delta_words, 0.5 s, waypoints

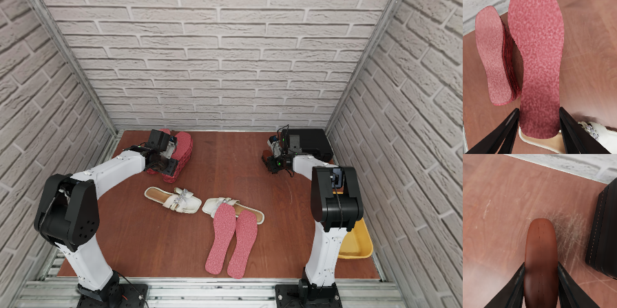R 197 751 562, -23 78 58, 93 0 37, 43. L -263 702 503, -4 87 49, 94 20 -28, 56. Camera 802, 1 78 63, 100 -1 0

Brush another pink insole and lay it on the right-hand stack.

R right 0 tipaway 0 close 14 L right 1 down 2 away 3 tipaway 1 close 8
